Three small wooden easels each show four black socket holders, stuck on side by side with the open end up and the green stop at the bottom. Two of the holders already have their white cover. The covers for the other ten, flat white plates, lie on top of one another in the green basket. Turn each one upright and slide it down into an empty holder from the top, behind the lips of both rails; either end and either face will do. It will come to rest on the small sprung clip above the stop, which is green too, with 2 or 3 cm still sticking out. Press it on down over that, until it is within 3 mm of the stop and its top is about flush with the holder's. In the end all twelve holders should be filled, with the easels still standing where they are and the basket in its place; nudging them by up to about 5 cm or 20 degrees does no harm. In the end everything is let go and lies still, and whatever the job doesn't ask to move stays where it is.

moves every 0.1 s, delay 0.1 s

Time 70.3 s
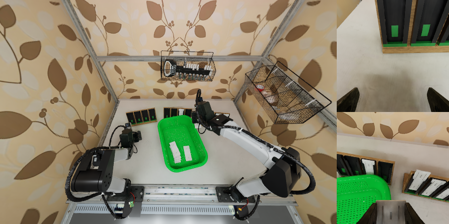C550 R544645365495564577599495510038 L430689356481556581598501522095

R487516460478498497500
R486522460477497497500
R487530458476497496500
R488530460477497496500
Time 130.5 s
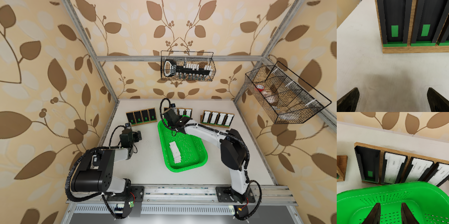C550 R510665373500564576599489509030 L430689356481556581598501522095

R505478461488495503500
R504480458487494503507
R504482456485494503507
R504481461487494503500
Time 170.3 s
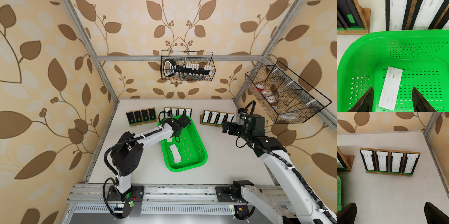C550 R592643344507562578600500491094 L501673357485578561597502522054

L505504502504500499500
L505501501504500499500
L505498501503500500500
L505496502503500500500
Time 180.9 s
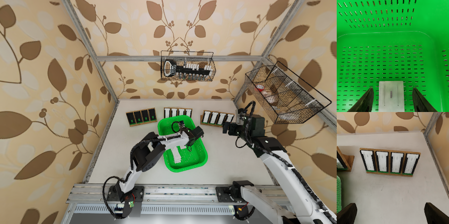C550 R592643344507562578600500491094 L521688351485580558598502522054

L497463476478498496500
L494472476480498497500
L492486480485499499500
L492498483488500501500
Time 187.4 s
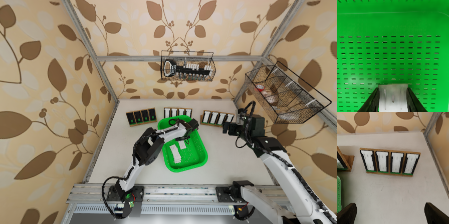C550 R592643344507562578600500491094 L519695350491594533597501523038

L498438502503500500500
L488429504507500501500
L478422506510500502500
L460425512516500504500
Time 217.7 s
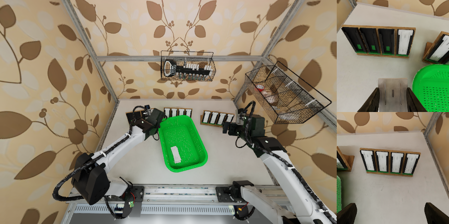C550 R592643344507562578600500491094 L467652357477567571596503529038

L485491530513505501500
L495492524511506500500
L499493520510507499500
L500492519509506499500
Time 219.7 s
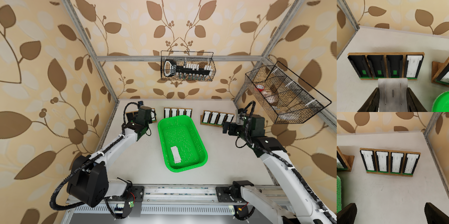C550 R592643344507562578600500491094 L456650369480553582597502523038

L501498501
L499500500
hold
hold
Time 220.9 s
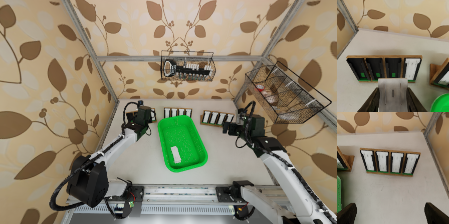C550 R592643344507562578600500491094 L456649371480550584598501522038

L492482535521501504500
L492481540523501505500
L493480542525501506500
L496477542526502506500
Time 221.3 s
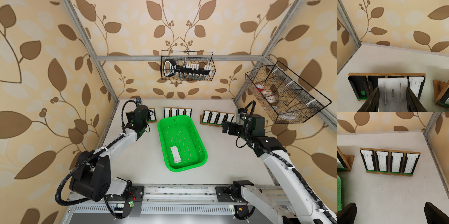C550 R592643344507562578600500491094 L452645379478534591597501522038

L498474541528503505500
L497474538528503505500
L497475534526503504500
L500479524521503503500
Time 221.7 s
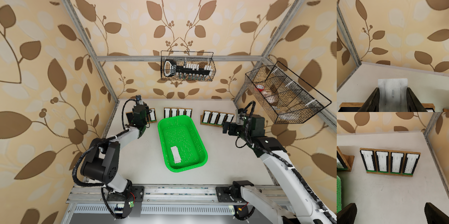C550 R592643344507562578600500491094 L449642391478512597597502522038

L503486517516503502500
L505492512513503501500
L504499510509502501500
L503505508506502501500
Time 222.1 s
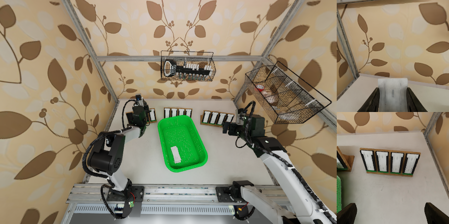C550 R592643344507562578600500491094 L448639395479499598598502521038

L502508506504501500500
L503510505503501500500
L503514505
L503516505
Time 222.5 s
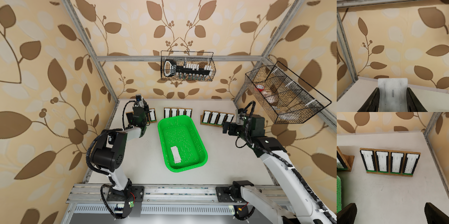C550 R592643344507562578600500491094 L448640396479495598598501521038

L503516504
L503513503
L502510503
L502508503
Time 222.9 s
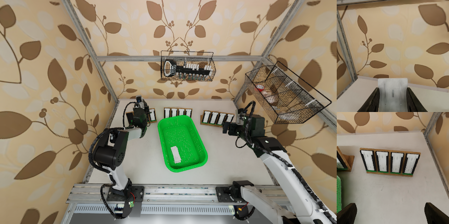C550 R592643344507562578600500491094 L448642396479494598598501521038

L503509504
L503509504
L503509504
L502508503
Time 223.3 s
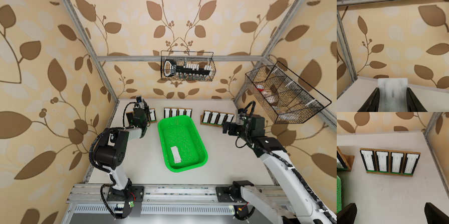C550 R592643344507562578600500491094 L448643396479494598598501521038

L502504502
hold
L501498501
hold
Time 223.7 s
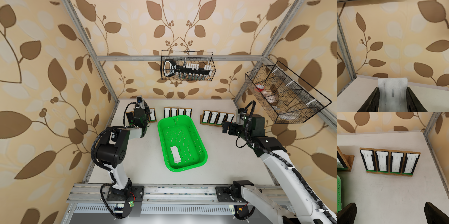C550 R592643344507562578600500491094 L449644397480494598598501520038

L500503501
L500507501
L500511502
L500513502
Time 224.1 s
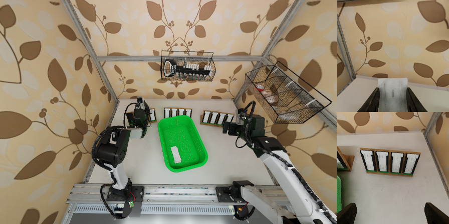C550 R592643344507562578600500491094 L449645397480494598598501520038

L499513501
L499514499
L500516494
L500522491
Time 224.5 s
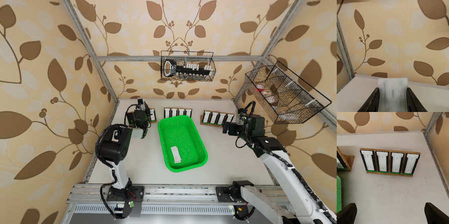C550 R592643344507562578600500491094 L449648398480493598598501520038

L500522492
L500520493
L500515493
L499517493
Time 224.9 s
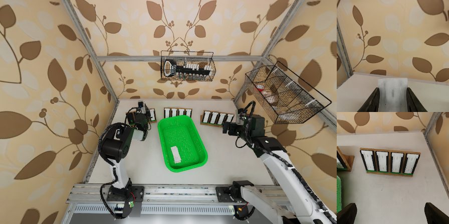C550 R592643344507562578600500491094 L450653396482492598598500518038

L498519493497498500500
L497518494497498500500
L497513495498497500500
L498514495498497500500
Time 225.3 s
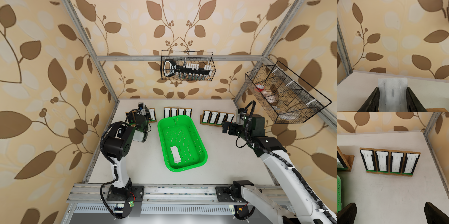C550 R592643344507562578600500491094 L450656395482492598598500518038

L498515495497497500500
L497515494497497500500
L497513495497497500500
L497510496498497500500
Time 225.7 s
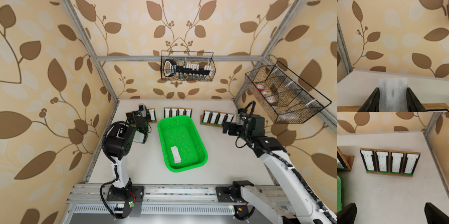C550 R592643344507562578600500491094 L450658394482492598598500518038

L497510497497497500500
L497509497497497500500
L497508497497497500500
L497508497497497500500
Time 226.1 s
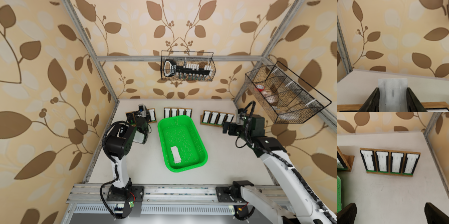C550 R592643344507562578600500491094 L450658394482492598598500518038

L497507498497497500500
L497507498498498500500
L497506499
L497505499
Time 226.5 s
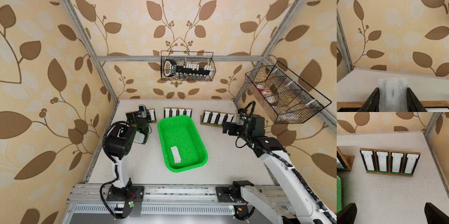C550 R592643344507562578600500491094 L450659393481493598598500519038

L498503500
hold
hold
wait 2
L500501501499500500515
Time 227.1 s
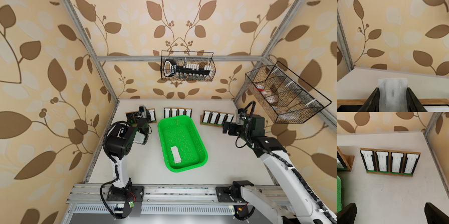C550 R592643344507562578600500491094 L450660393481493598598501519038

L500501501499500500515
L501501501500500500510
L503498501
L503497501
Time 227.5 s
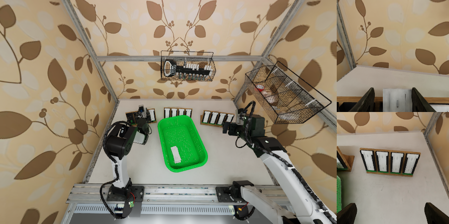C550 R592643344507562578600500491094 L449661393479495598598501521052

L503495501
L502478503494502498500
L502462506486501497500
L502455507480501495500
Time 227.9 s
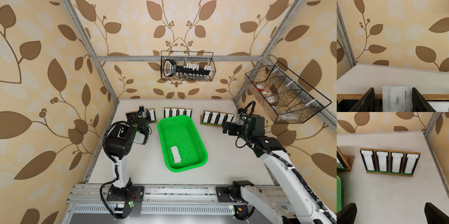C550 R592643344507562578600500491094 L449662393479500598598503521052

L501455507478500494500
L500483503480500495471
L499511499482501498471
L498522496486501500484
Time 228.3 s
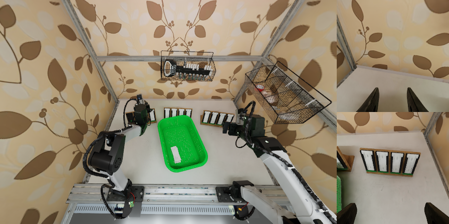C550 R592643344507562578600500491094 L450645396479513597598500521032

L499511497492501500500
L499500498
L499495499
L498502504497500498500
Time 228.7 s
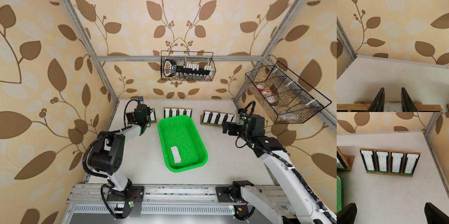C550 R592643344507562578600500491094 L450652395479524595598503521024

L497511509494499497500
L499518507494499497500
L501526504495500498500
L502532498495500499500
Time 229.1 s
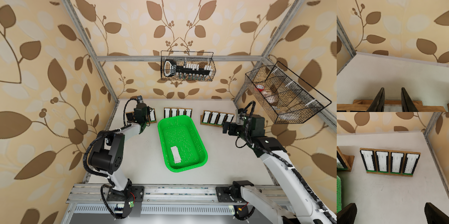C550 R592643344507562578600500491094 L449654396479528594598501521024

L502532494497500500500
L502524494
L503520495
L503520496
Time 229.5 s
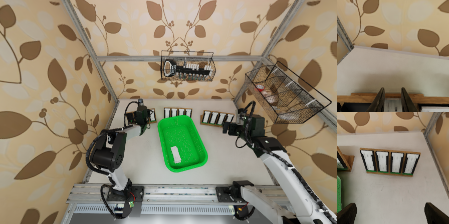C550 R592643344507562578600500491094 L449661395480531593598501521024

L502523495
L502523495
L502521495
L502519495
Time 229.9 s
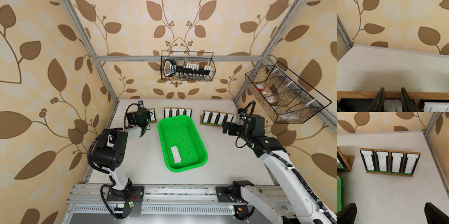C550 R592643344507562578600500491094 L449664394480531593598500521024

L502520494
L503523493
L503524493497500501500
L503524493496500501500
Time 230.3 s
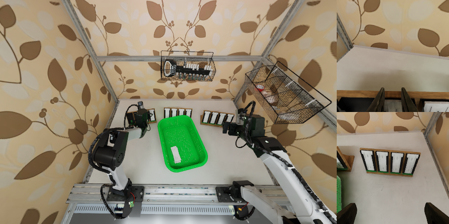C550 R592643344507562578600500491094 L449664393480528594598499521024

L503524494495500502500
L503524494494500502500
L503524494494500502500
L503524494494500502500
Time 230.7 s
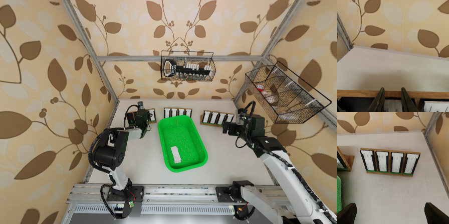C550 R592643344507562578600500491094 L449664393480527594598499521024

L503524494494500502500
L503524494493500502500
L502523494492501502500
L502523494492501502500
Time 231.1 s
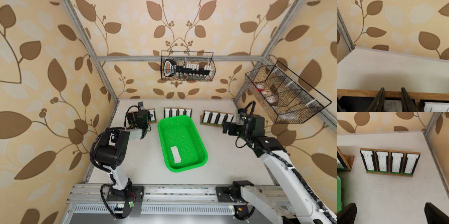C550 R592643344507562578600500491094 L449664393478524595597498523024

L502524494491502501500
L502523495492501501500
L501509496491501501500
L501496497491501501500
L506478492489501501500
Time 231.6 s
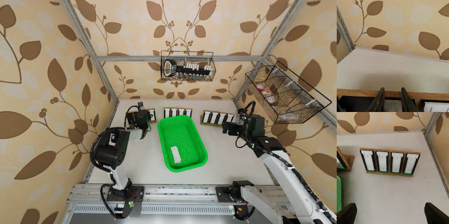C550 R592643344507562578600500491094 L449664393478525594597499523024

L511460486488501500500
L520459477488501498500
L526457472491500496500
L526460468493497495500
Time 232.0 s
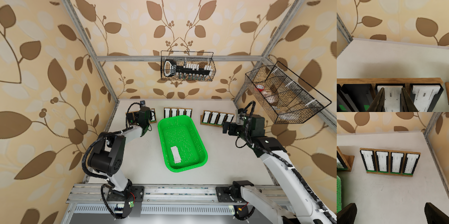C550 R592643344507562578600500491094 L454662388481542589598504520024

L516465476496495496500
L513464477497494495500
L513461475497493495500
L519457471497493494500
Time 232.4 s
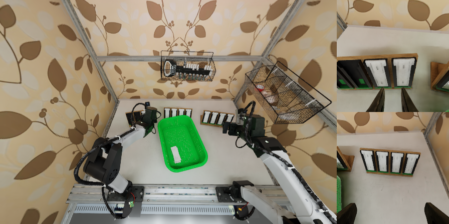C550 R592643344507562578600500491094 L463663378481555581598506519024

L516455478501494494500
L514458477500494494505
L512462474498493494505
L517461470496493494500
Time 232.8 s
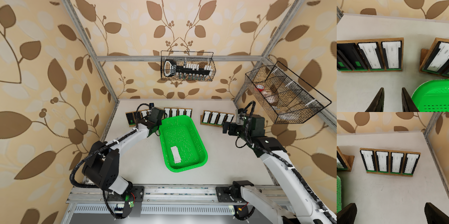C550 R592643344507562578600500491094 L471660369482564575598505520027

L515461477499494494500
L514463476498493494506
L513468473496492495506
L518468469495493495500
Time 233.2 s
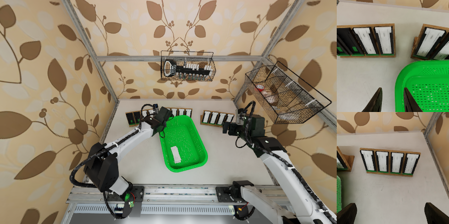C550 R592643344507562578600500491094 L479656360483572568598504521032

L514474477496494496500
L512480475494494497505
L514482473493493496505
L520480469492494495500
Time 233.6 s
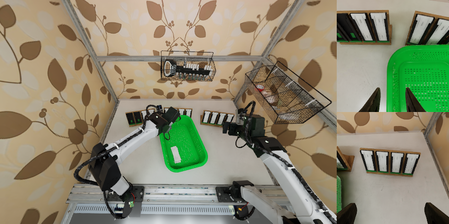C550 R592643344507562578600500491094 L486652351482578560597504524037

L518480474494496494500
L517485473492495494506
L517489471490495494506
L523490467489495494500
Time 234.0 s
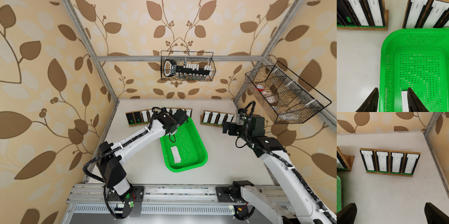C550 R592643344507562578600500491094 L493651343483584552597504526042

L519490472492496495500
L517496473492496494506
L516502473491495494506
L521506470489495494500
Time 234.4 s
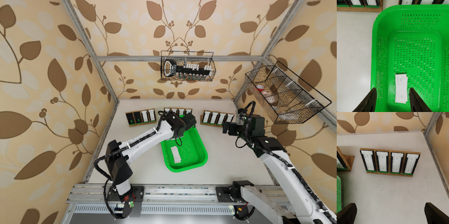C550 R592643344507562578600500491094 L501653334484589542596504527047

L518502478492496494500
L515509483494496494506
L511514487495496493506
L510520488495497494500
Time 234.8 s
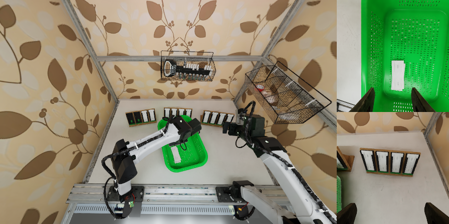C550 R592643344507562578600500491094 L506659326485594532596505529053

L512520490496498494500
L512515496498498494500
L510511500500499494500
L508509502501499495500
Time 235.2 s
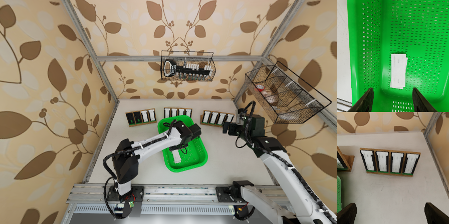C550 R592643344507562578600500491094 L508668322485596525595506530054

L506506502501499495500
L507503503502499495500
L506502503502499495500
L506501504502499496500
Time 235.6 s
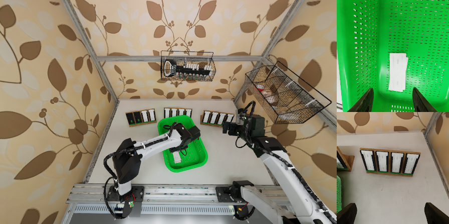C550 R592643344507562578600500491094 L508673322486596524595506530054

L505501503502499496500
L505500504502499496500
L504498503501499497500
L504495503502500497500
